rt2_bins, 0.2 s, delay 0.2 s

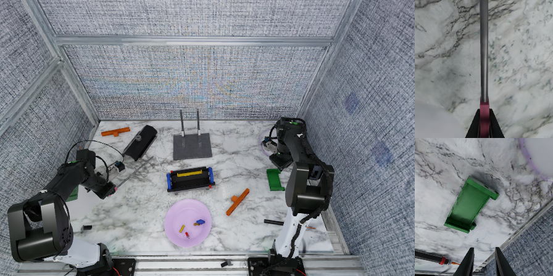R 365 -386 112, 0 -20 -98, 52 -83 17, 26. L 279 345 65, 19 -15 -97, -61 -79 0, 9. Camera -126 -51 887, 65 -1 -76, -1 -100 1

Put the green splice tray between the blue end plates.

0 135 127 125 133 133 181 187 128 128 128 128 128 128 255
